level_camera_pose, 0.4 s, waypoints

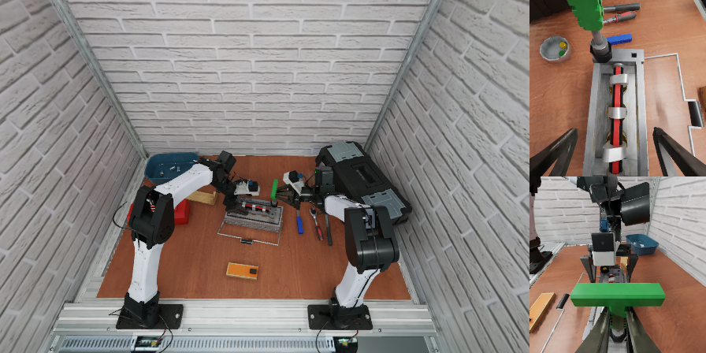R 48 708 500, -96 20 18, 18 1 98, 19. L -66 779 502, 61 79 -11, -19 2 -98, 82. Camera 886, 0 77 64, 100 -1 0
R512677375404520518518501598019 L484695375561579489481502402082

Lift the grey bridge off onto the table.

R512677375404520518518501598000 L484696375560579488481500402083
